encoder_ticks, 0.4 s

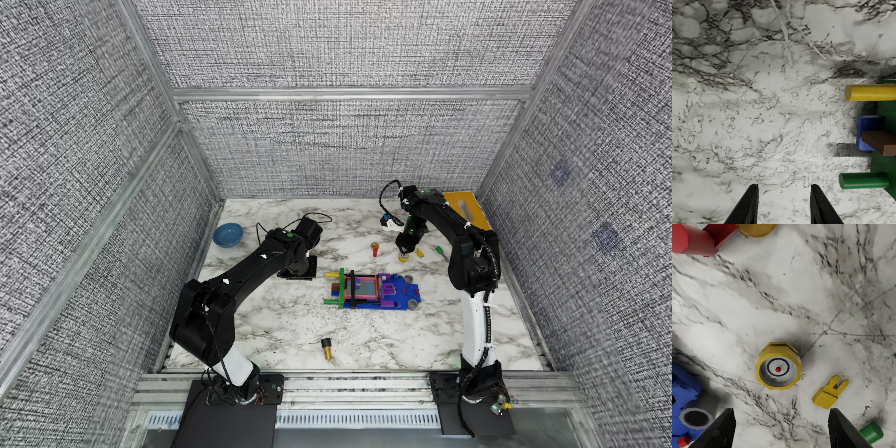R joints 14 130 113 -72 -1 -42, 435 -197 78, 3 2 -100, 82 -57 1, 57. L joints -29 92 72 -58 -6 -26, 294 162 128, 22 -1 -98, -4 -100 0, 31. Camera -138 52 897, 64 0 -77, 0 -100 -1
2203,3522,3337,1231,2040,1573,57,1719,3093,2866,1384,1980,1749,31

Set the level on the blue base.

2207,3542,3351,1217,2048,1574,58,1721,3086,2863,1390,1963,1728,32
